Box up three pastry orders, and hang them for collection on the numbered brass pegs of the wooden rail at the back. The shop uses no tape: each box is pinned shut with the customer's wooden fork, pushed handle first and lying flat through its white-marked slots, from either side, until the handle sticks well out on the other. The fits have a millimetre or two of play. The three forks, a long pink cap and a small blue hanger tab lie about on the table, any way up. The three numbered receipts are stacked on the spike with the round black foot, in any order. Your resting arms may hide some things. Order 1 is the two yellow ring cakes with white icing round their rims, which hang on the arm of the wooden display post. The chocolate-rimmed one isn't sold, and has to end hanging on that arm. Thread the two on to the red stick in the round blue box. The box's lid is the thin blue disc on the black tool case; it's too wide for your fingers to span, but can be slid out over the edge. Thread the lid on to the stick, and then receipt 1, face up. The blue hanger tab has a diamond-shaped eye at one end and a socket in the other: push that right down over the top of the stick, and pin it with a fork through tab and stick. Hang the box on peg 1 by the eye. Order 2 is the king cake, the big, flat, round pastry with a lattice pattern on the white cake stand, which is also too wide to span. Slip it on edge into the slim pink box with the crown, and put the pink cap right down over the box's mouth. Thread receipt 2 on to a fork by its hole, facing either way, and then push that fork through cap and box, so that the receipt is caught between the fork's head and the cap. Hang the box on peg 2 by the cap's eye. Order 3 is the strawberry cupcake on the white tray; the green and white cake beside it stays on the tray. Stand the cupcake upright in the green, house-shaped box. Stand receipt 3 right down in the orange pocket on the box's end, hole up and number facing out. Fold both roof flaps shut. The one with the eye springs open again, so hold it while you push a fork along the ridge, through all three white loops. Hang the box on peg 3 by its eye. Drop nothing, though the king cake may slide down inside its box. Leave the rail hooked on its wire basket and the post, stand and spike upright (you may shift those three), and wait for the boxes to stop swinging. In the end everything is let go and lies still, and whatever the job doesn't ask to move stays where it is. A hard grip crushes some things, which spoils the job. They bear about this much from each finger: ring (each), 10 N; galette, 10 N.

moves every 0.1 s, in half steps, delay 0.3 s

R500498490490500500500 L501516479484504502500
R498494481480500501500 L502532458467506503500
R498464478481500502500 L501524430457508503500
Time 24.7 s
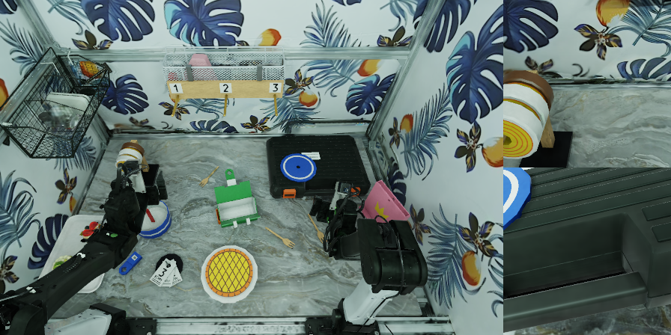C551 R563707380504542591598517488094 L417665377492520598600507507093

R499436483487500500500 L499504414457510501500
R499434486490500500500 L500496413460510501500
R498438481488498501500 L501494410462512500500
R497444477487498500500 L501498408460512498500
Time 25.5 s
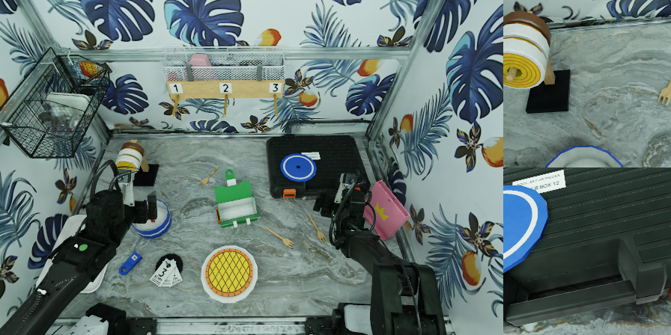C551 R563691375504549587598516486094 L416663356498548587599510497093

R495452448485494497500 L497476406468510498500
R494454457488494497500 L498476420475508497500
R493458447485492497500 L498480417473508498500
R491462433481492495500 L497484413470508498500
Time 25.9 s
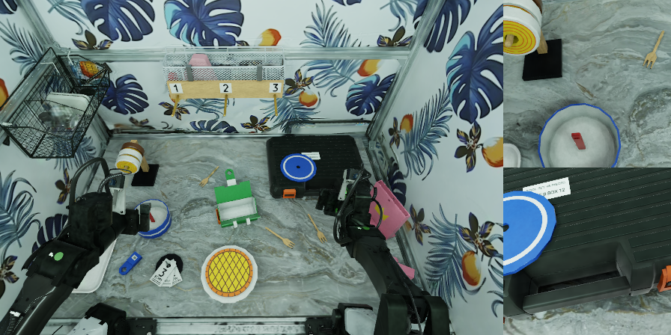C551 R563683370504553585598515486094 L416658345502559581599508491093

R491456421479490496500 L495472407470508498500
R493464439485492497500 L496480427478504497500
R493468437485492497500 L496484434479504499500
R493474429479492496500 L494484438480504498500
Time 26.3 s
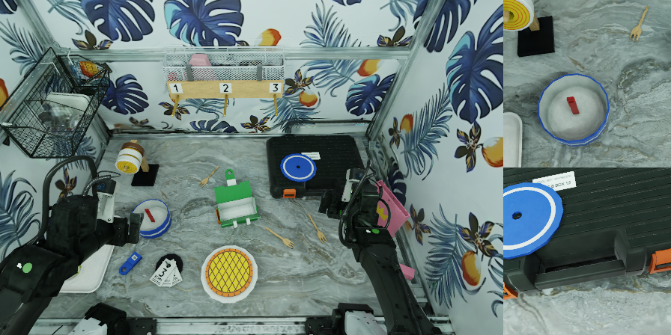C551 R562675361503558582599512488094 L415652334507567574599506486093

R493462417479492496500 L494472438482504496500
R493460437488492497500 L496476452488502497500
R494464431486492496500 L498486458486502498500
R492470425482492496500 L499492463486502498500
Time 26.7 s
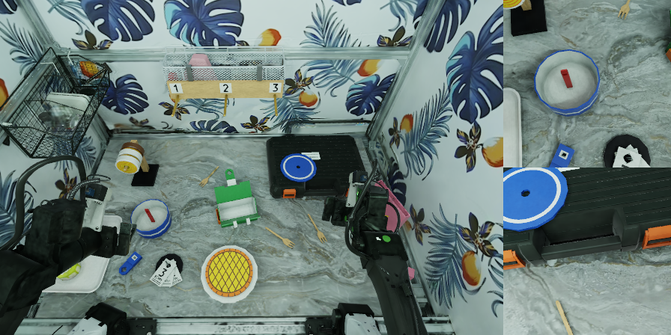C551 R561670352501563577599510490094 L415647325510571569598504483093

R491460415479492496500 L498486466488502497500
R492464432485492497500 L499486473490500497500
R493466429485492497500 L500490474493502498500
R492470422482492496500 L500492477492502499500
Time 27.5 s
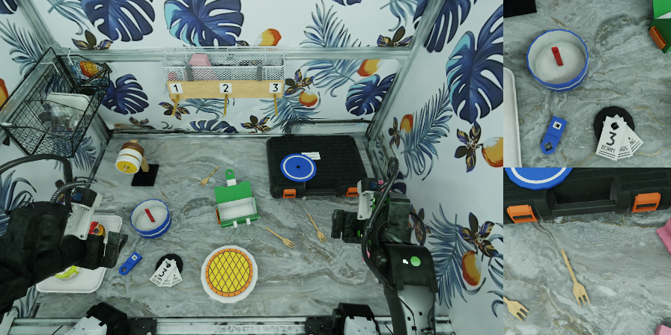C551 R560656332500571570600505495094 L415642317513576564598501479093

R493462437489492496500 L496488498500498500500
R494472454492494499500 L493490501
R493482459492496499500 L494494499
R493488465490496500500 L498496497
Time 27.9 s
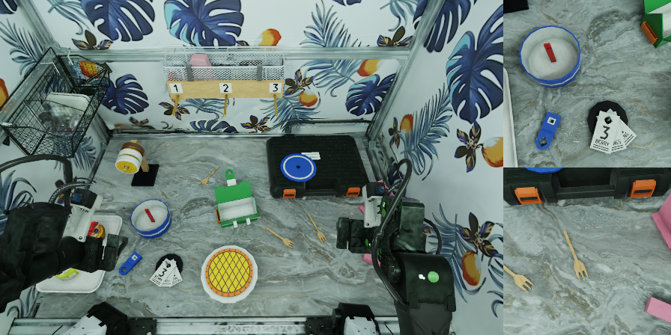C551 R559648324500573568600502497094 L416641316516577562597499476093

R495482468493496498500 L499494498
R497480474496496498500 L498494497
R497484477496496498500 L499496498
R497486480496496498500
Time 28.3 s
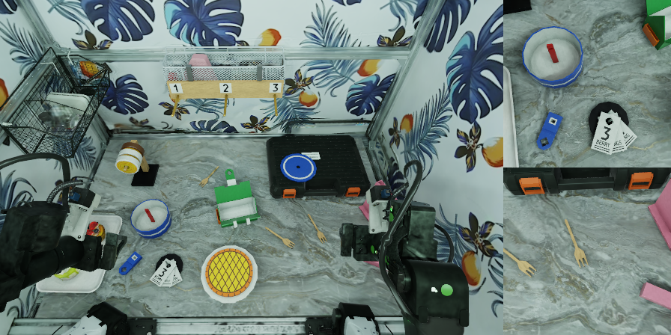C551 R559645319500575566600502498094 L416641316515577563598499478093

R496486482
R498488484
R499488488
R499486493500498500500
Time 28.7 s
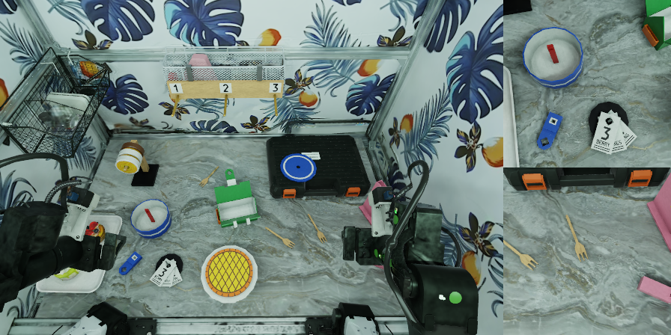C551 R559643316500575566600501499094 L416641316515576563598499478093

R496488495
R496492498
R495494497
R495494497
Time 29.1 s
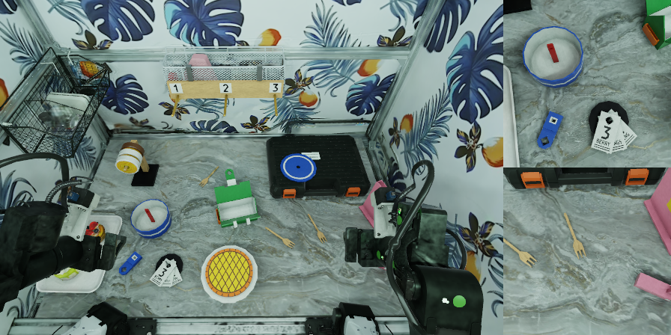C551 R559641315501575566600500498094 L416641316515577563598499478093

R496494498
R496494498
R496496498
R496498498
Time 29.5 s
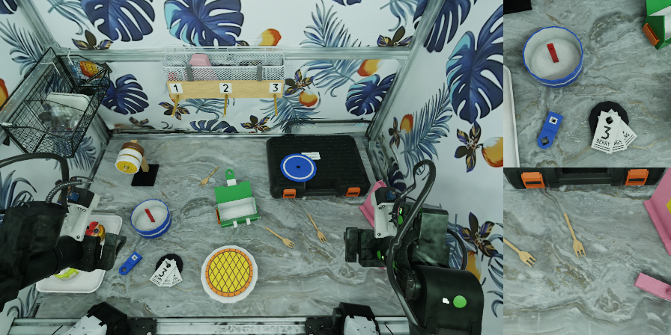C551 R559641315501576565600500499094 L416641316515577563598499478093

hold
hold
hold
hold
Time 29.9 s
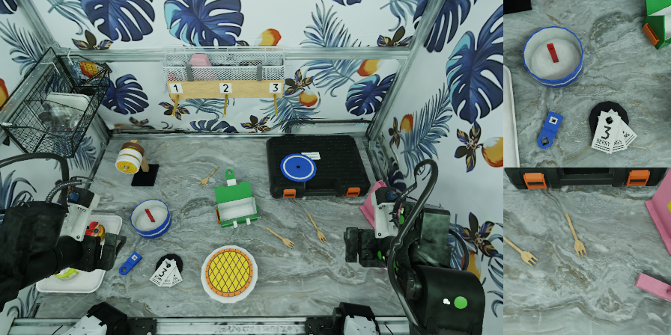C551 R559641315500576566600501499094 L416641316515577563598499478093

L514494527508500494500
L529490553514500489500
L536490561516502488500
L541496577517500486500
L541498587519500485500
L540496596522498483500
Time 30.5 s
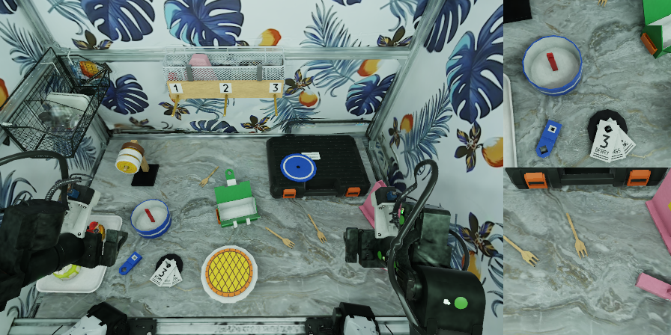C551 R559641314500576566600501499094 L418640320516574566598498478093

L533492574519500485500
L531494578520500487500
L527496583522500485500
L524504595522498485500
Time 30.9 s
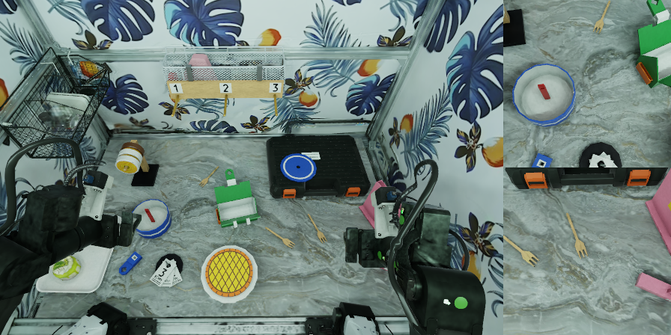C551 R559641314500576566600501499094 L422641332517569570598496480093

L522502577519500488500
L519500579523500487500
L514500583527500486500
L508500593530498486500
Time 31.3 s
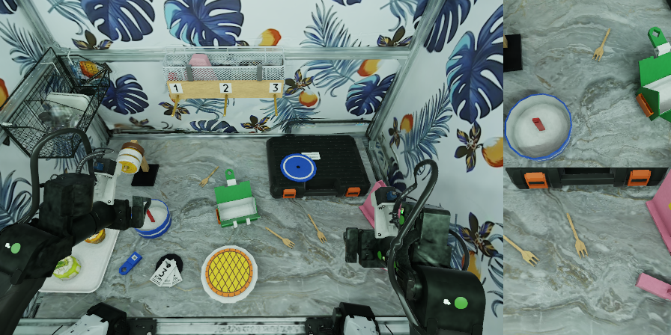C551 R559641314500576566600501499094 L424643344518564575598493482093

L510496574524500489500
L505496577527502489500
L499496580533502490500
L489506590535500490500
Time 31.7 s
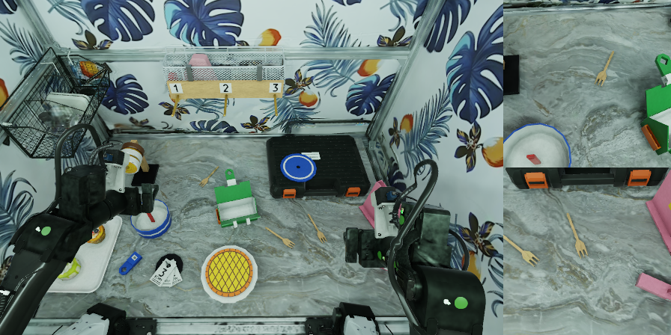C551 R559641314500576566600501499094 L425647356518558580598491484093

L498500568528502490500
L489494567534502491500
L481490569542502492500
L470502575543500494500
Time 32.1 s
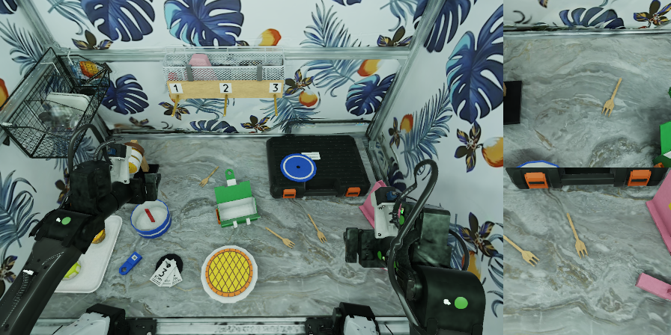C551 R559641314500576566600501499094 L422652367517550585598489486093

L459512568546500497500
L452504558553500499500
L453490544554500501500
L450484527558500505500
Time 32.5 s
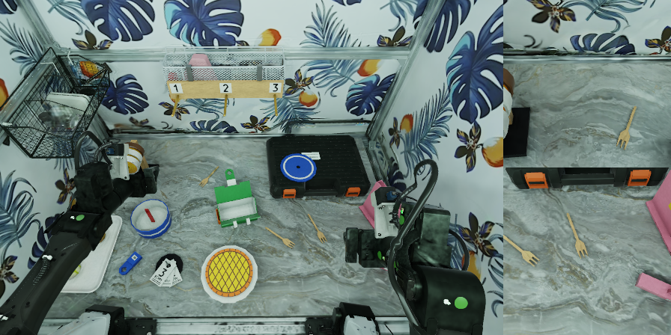C551 R559641314500576566600501499094 L417657377515538591599489488093

L445480511560500508500
L443484499556498509500
L448490485550498512500
L455492472546498512500
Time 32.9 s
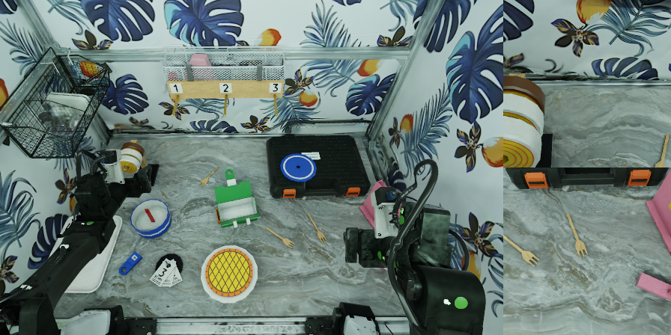C551 R559641314500576566600501499094 L406664382510521597599492491093

L459496464541498513500
L475486471533500512500
L486488483523500510500
L491490489518500506500
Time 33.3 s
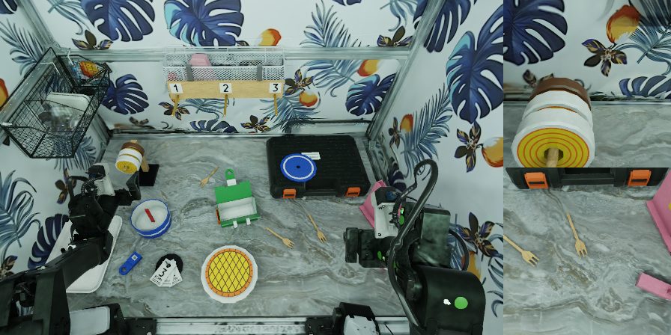C551 R559641314500576566600501499094 L395670379504507600600497497093

L490512490509498505500
L490520490
L495516497503500500500
L497508500
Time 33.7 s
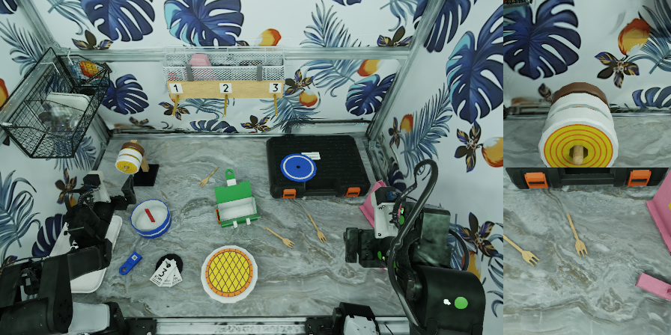C551 R559641314500576566600501499094 L392671378501500600600500499093

L500508503503502500500
L499506506
L502502506503502500500
L502498509
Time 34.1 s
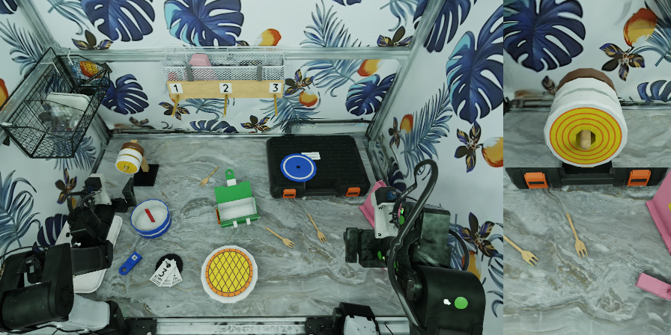C551 R559641314500576566600501499094 L392675379501502600600500499093

L503494510503504500500
L503490508
L505488503506504501500
L506494501
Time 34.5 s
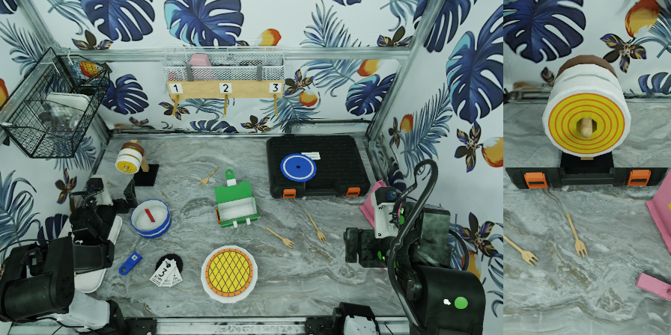C551 R559641314500576566600501499094 L391677380501503600600500499093

L506496501
L506494498
L506490498
L506490498
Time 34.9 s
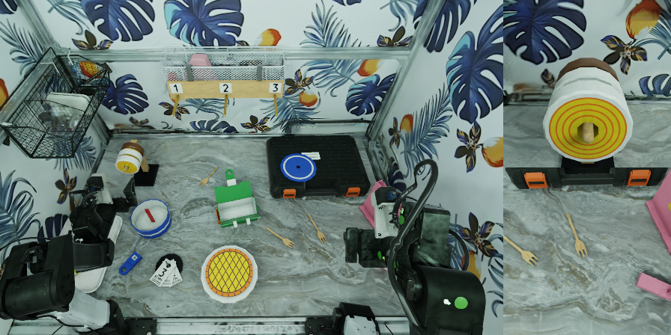C551 R559641314500576566600501499094 L391677381501503600600500499093

L506494498
L504498499
hold
hold
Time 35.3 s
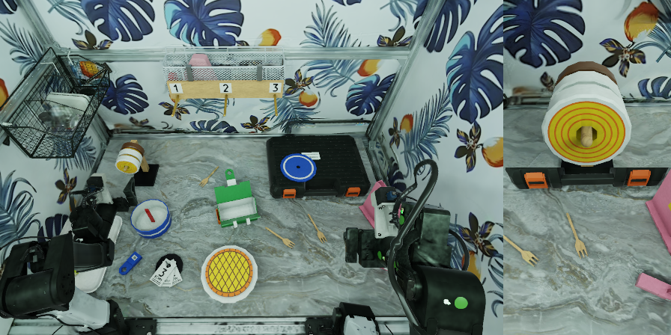C551 R559641314500576566600501499094 L392676381502501600600500498093

L502504499
L499506498
L497502512501498502500
L494498528504496502500
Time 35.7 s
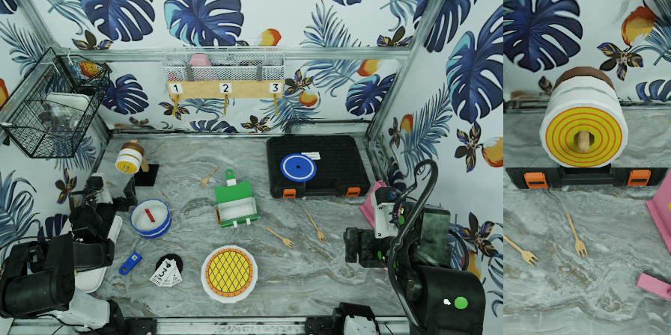C551 R559641314500576566600501499094 L392675381502500600600501498093

L495508552
L496506567506498501500
L496506562
L494504551504496502493
L495498542504496502493
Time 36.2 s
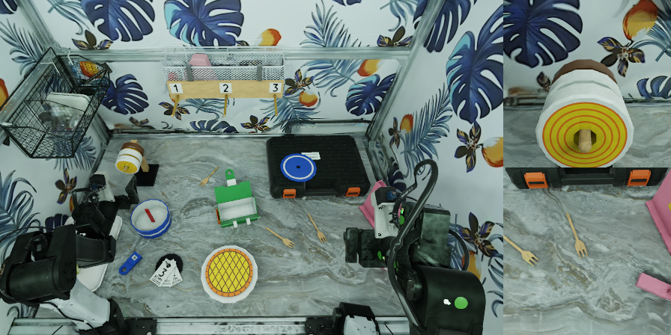C551 R559641314500576566600501499094 L392679387503502600600500497093

L496498537
L496500531
L494502525
L496500524
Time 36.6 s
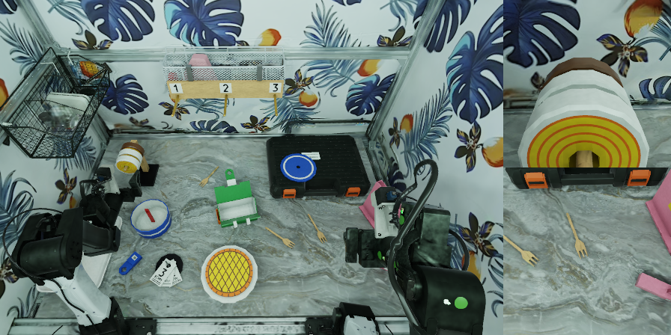C551 R559641314500576566600501499094 L392681394504501600600500496087

L496498524
L497498522
L496498518
L497496515
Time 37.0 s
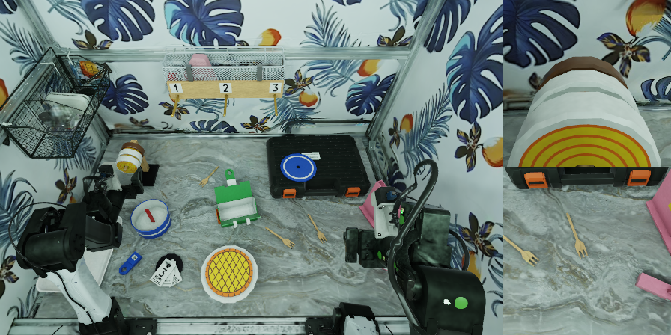C551 R559641314500576566600501499094 L392683397504501600600500496087

L496496514
L497496512
L496496511
L496494508
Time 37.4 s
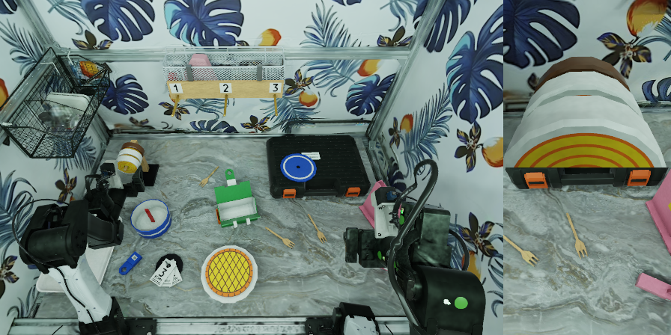C551 R559641314500576566600501499094 L392683399504501600600500496087

L495492507
L495494507
L495494507
L497496505
L498498504
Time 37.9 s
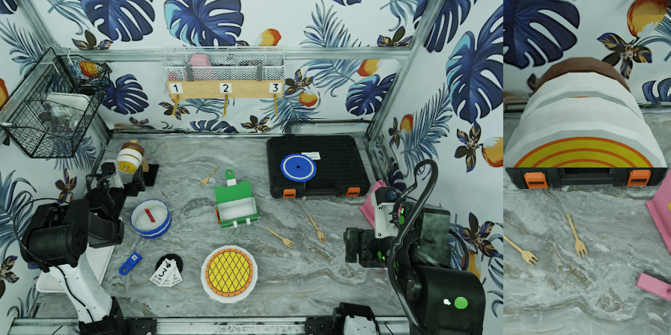C551 R559641314500576566600501499094 L392684399503501600600500497087

hold
hold
hold
hold
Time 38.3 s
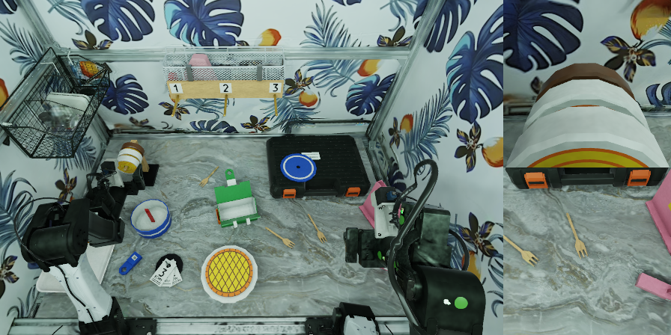C551 R559641315500576566600501499094 L392683400502500600600501498087

hold
L500502500499502498495
L500502500499502498495
L500502500499502498495
L500502500499502498495
L500502500499500498495
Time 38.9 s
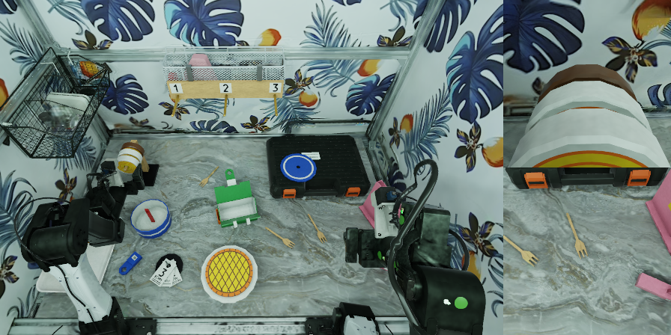C551 R559641315500576566600501499094 L391683400502500600600501498083

L500502500499500498495
hold
hold
hold
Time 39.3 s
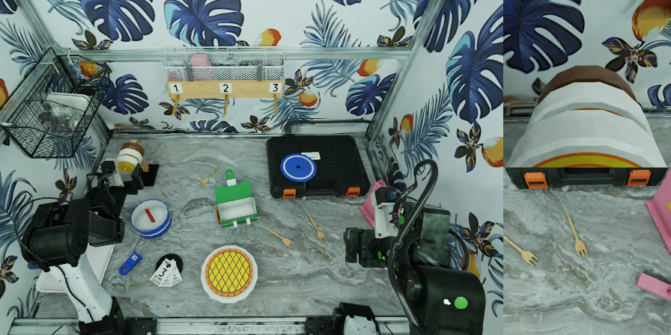C551 R559641315500576566600501499094 L392683400502500600600501498077

hold
L500502497
L499502496
L501498492
L501496489
L500494487
L500492484
L502492486
L502492486
L503492488
L503492488
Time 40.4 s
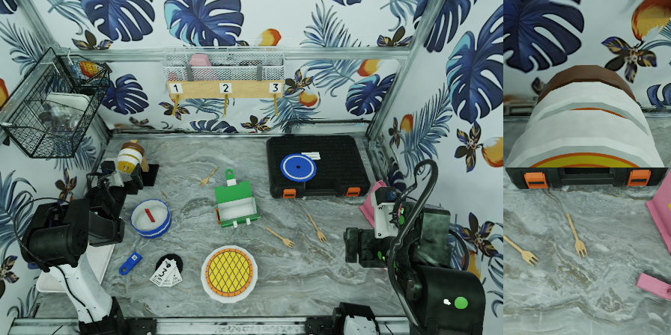C551 R559641315500576566600501499094 L392683400502501600600501498077

L503492488
L503492488
L503492490
L501492494
L500492500
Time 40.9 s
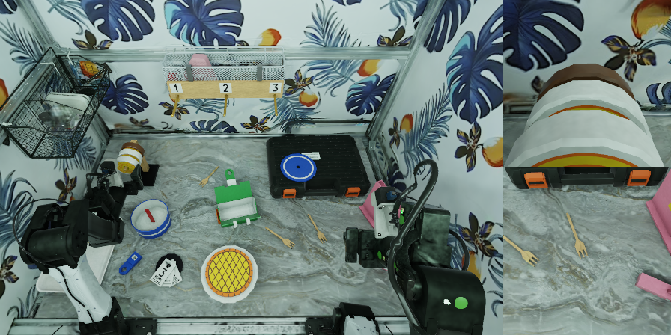C551 R559641315500576566600501499094 L392683399502501600600501498077

L500492500
L500492500
L500492500
L500492500
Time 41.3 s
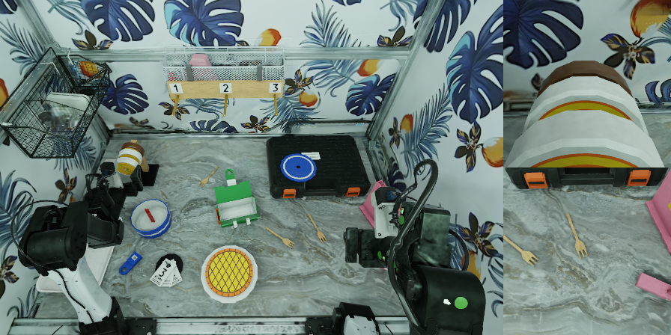C551 R559641315500576566600501499094 L392683398502502600600500498076

L500492500
L500492500
L500494500
L500496500
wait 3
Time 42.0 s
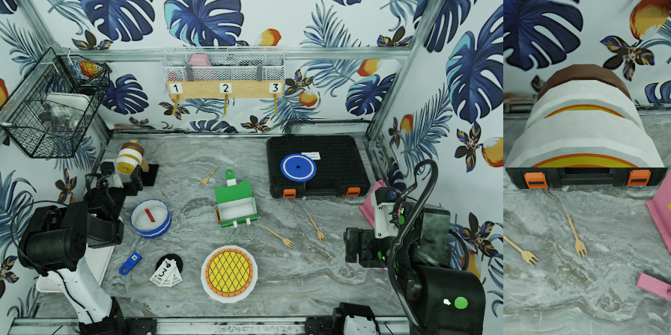C551 R559641315500576566600501499094 L392682398502501600600501498076

hold
hold
hold
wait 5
L498496491501500502500
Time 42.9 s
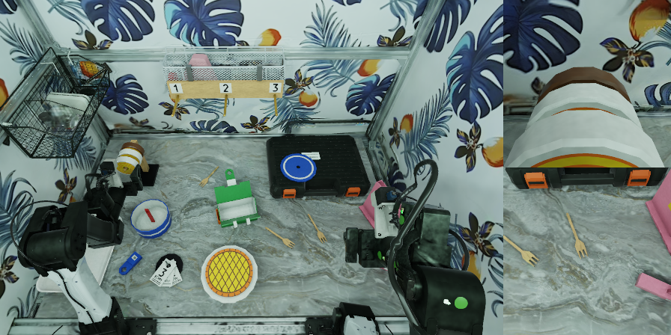C551 R559641315500576566600501499094 L392681398502500600600501498076

L498492484503502500500
L498492468
L497490461
L500490452
L502490448
L501498443497502500500
L500504439492502499500
